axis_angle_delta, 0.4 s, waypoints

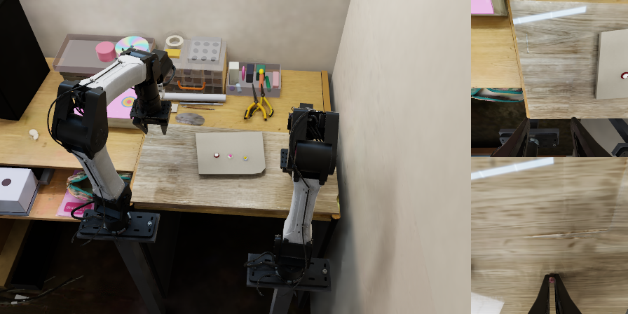R 296 -193 13, -1 1 -100, 21 -98 -1, 8. L 255 217 133, -2 0 -100, 21 -98 -1, 50. Camera -445 -221 1056, 58 17 -80, 28 -96 0

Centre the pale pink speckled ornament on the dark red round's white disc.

right position: 0.0 0.2 2.2; rotation: -0.99 -0.09 -0.09 0.6; gripper: 0.0
left position: 0.2 0.0 0.0; rotation: -0.32 -0.82 0.47 0.3; gripper: 5.0
